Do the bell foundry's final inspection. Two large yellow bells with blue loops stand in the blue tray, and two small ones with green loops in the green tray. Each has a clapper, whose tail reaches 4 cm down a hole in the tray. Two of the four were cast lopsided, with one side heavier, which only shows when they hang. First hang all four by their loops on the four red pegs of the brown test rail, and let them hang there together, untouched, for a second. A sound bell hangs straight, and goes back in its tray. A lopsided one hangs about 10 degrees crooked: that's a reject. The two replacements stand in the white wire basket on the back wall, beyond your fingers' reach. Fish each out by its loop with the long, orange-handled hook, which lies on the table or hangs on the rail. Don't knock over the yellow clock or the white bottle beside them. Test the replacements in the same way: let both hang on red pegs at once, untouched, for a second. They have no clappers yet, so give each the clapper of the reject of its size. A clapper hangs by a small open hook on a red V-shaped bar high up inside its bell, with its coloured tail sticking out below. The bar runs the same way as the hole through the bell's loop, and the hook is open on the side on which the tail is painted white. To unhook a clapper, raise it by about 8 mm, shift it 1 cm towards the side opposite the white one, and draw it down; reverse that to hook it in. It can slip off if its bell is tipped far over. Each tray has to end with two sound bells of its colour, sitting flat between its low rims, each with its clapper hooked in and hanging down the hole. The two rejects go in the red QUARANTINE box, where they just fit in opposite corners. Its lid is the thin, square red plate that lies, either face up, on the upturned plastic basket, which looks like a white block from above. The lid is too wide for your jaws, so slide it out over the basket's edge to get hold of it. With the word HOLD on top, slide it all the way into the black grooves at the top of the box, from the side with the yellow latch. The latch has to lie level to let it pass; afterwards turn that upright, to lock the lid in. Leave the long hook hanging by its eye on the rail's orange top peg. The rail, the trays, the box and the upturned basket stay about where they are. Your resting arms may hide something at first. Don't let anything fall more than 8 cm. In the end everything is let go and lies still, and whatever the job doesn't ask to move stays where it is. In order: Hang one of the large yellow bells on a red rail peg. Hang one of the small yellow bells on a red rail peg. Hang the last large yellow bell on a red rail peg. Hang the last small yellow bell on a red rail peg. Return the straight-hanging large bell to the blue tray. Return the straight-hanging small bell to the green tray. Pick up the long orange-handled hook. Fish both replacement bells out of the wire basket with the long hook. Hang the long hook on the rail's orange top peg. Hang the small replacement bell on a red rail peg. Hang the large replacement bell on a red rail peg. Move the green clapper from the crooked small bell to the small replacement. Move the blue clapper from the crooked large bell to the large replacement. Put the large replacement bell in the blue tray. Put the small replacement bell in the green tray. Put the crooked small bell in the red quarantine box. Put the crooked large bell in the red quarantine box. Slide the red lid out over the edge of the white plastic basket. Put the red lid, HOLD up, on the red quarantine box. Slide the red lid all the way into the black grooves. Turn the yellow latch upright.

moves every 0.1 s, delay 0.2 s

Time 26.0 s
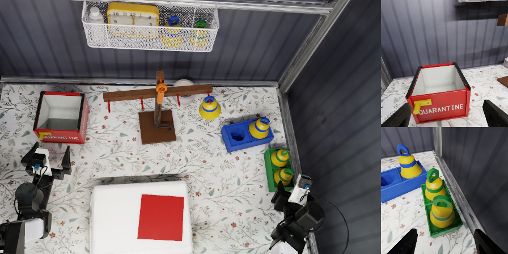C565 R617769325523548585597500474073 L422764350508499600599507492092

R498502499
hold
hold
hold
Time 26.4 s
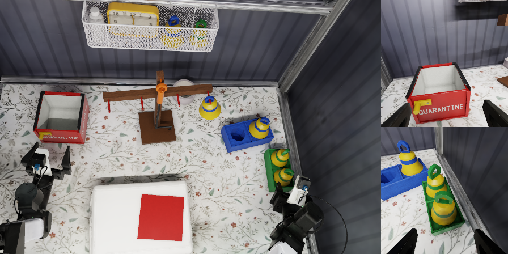C565 R616771325522549585597501475073 L422764350508499600599507492092

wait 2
R501508510
R503516521
R507523531
R511523536
R513511527502503498500
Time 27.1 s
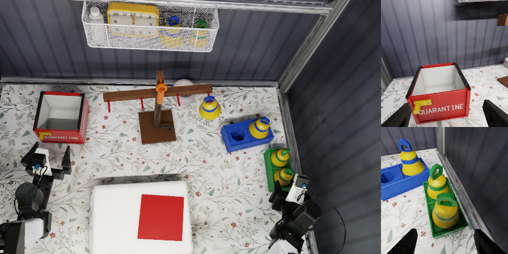C565 R615776329518551584597502478073 L422764350508499600599507492092

R516498528505504496500
R519492531506504495500
R516492527505503496500
R512492517504503497500
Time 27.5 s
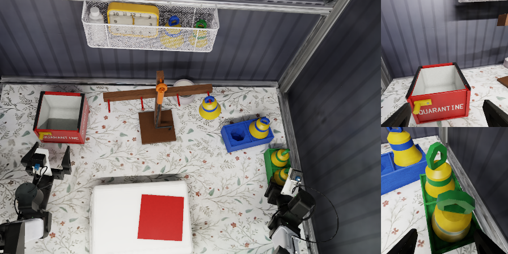C565 R617784336518553583597502477073 L422764350508499600599507492092

R509489509504503497500
R507490507503503498500
R506492506502503499500
R505493506502503499500
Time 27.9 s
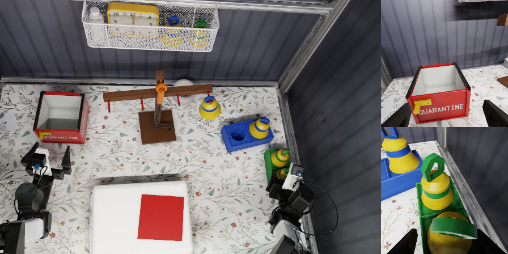C565 R618784339519551584597501477073 L422764350508499600599507492092

R505494505
R503496504
R502499501500501500460
R501501500500500500460
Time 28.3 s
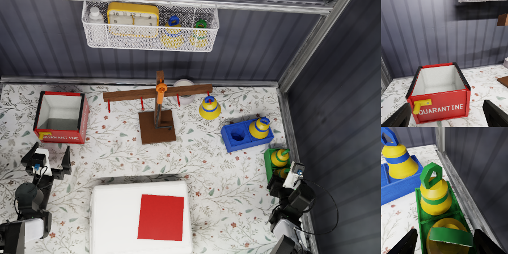C565 R619782340521549585597501475073 L422764350508499600599507492092

R500502500499500500460
R499502500499499500460
R499502500499499500460
R499502500499499500460
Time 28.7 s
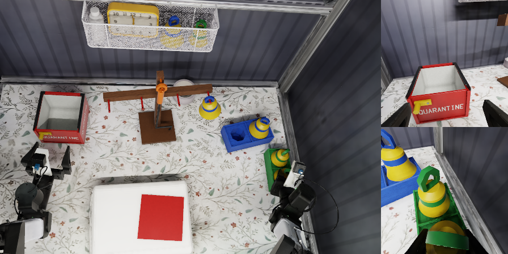C565 R620781341522549584597501474045 L422764350508499600599507492092

R499495499
R499488499
R499475499
R499462499
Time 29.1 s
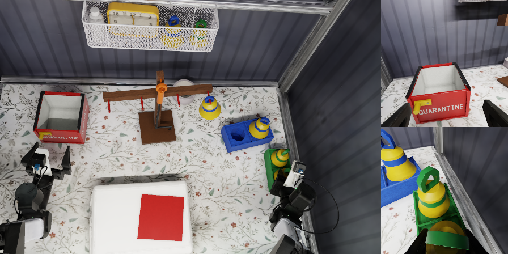C565 R620781341522550584597501474045 L422764350508499600599507492092

R500446500
R499438500
R485451502501498500490
R471467504499497501490
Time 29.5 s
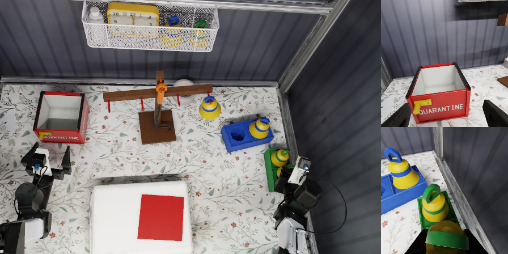C565 R620768342522549584597501474045 L422764350508499600599507492092

R464483504497496502490
R463489505497497502490
R465484506500499501490
R464479509502499500490
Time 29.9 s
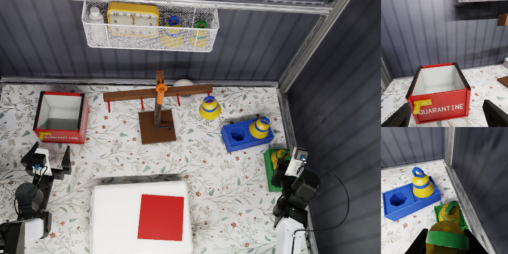C565 R609761344515551584598501482045 L422764350508499600599507492092

R464476510504499499490
R466474511504500499490
R467474511504500499490
R467474511505500499490
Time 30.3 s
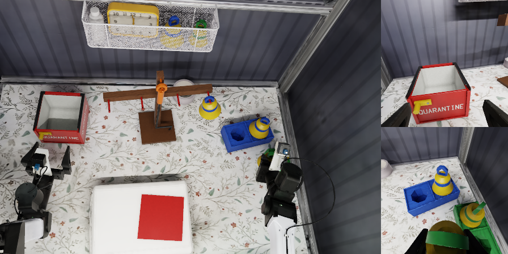C565 R594759347510553584599501488045 L422764350508499600599507492092

R467475512505500500490
R467478512504500500490
R467479514503500500490
R467481515503500500490
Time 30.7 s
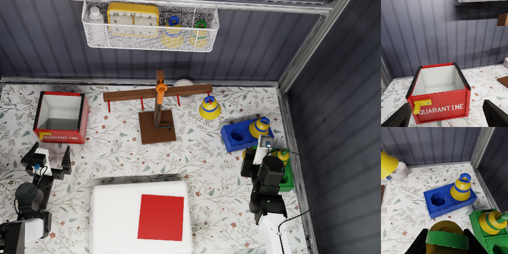C565 R580754351505552585600501494045 L422764350508499600599507492092

R468483515503500500490
R468484516503499501490
R468484517504498501490
R467483518504498501490
